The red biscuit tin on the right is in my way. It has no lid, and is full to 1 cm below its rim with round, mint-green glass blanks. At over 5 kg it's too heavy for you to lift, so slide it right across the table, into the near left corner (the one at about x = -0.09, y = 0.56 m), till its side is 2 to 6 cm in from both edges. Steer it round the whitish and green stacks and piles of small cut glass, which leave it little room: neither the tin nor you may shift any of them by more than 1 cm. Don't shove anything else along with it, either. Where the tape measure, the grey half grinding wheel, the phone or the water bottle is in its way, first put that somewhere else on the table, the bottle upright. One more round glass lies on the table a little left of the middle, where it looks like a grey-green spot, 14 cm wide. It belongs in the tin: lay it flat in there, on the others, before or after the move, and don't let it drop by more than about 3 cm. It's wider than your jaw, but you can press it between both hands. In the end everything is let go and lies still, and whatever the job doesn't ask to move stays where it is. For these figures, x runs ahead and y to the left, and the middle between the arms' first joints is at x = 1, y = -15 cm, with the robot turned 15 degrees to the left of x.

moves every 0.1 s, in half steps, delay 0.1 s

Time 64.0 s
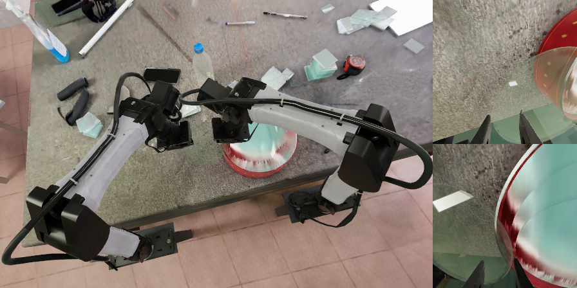C570 R501666311478598496597522509029 L471670309525597503596474509029

R518460491494484534500 L642460502499504471500
R520462491494482534500 L644460501499504473500
R514462490494482534500 L636460497497504473500
R514462490494482535500 L639460496497504473500
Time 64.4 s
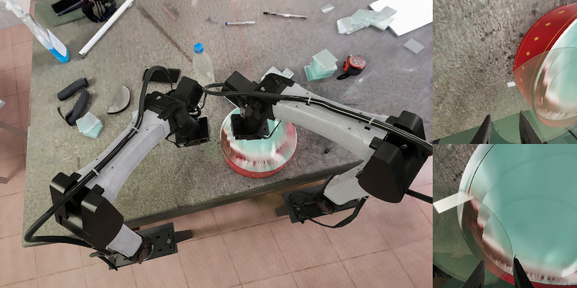C570 R514666313478598497597522508029 L484670311525597503596475509029

R515464493494482535500 L641460496497504473500
R512464490494482535500 L639460496499504471500
R509468493496480536500 L639462496501504472500
R507470497497480538500 L640462498501506472500
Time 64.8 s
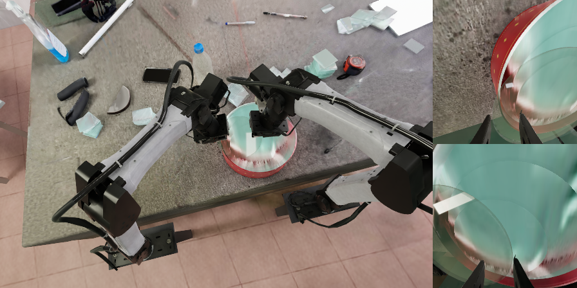C570 R524666315478597497597522508029 L494670313525597503596475510029

R505472497499482538500 L640462498501506472500
R485484491497480538500 L617482490499506473500
R466494486496480538500 L596496482496506475500
R454500486496482538500 L581504479496506477500
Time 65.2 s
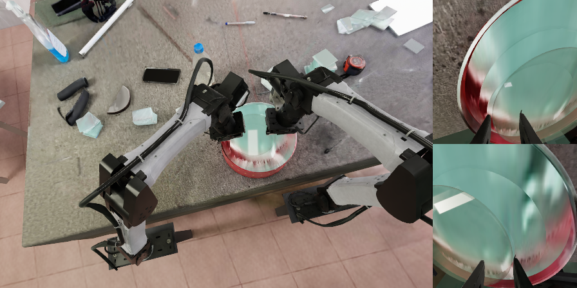C570 R535669317478598497597522509029 L505673314525597503596475511029

R449496487493484539500 L575504478496508479500
R446490485493484539500 L571502476496508479500
R442482486493484539500 L568496473496508479500
R438482485494486537500 L561496474496508479500
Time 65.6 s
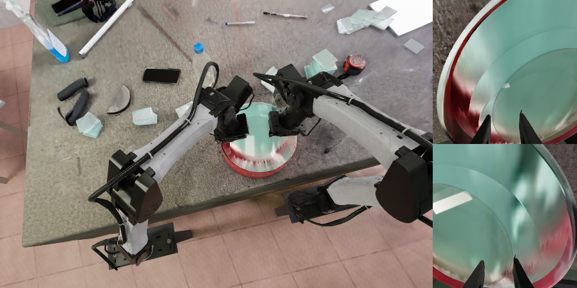C570 R537673317478598497597522510029 L507677315525597502596475512029

R438484485492486537500 L559496474496508479500
R438488485492488537500 L559498474496510479500
R438490485490488535500 L558502471495510481500
R438492485490488535500 L556508471493510481500
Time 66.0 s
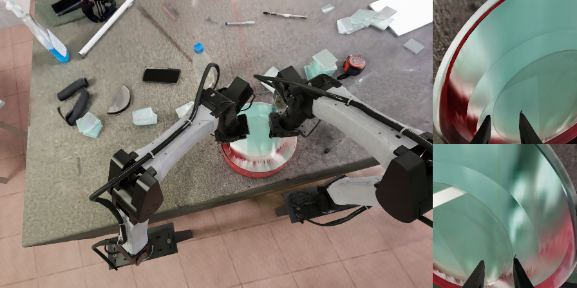C570 R538674316478598497597522511029 L508677315525597503596475512029

R435492487490488535500 L556510471493510481500
R435488487490488535500 L556510469493510483500
R435486487490488535500 L554510469493510483500
R435486487490488535500 L554510469493510483500
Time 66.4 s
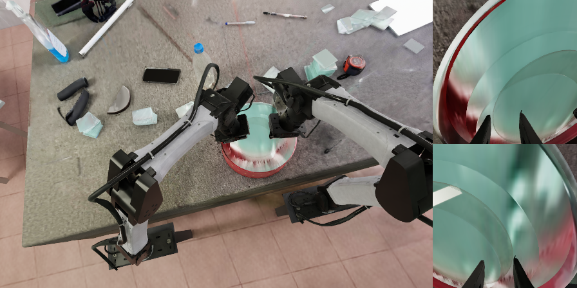C570 R538675316478598496597522511029 L508677315525597503596474512029

R435486487490488535500 L556510469491510482500
R435486487490488535500 L556510469491510482500
R435486487490488535500 L556510471491510482500
R435486487490488535500 L556510469491510482500
R435486487490488535500 L556510469491510482500
R447494489489490527500 L539514476492506488500
R459502491489490518500 L521516483493502495500
R466502496491492515500 L514512490494500497500
R475500502494494511500 L505508495496500499500
R481498505496494510500 L498508498498498502500
R486496508497494508500 L494506499497498504500
R492466511497494508500 L492476499
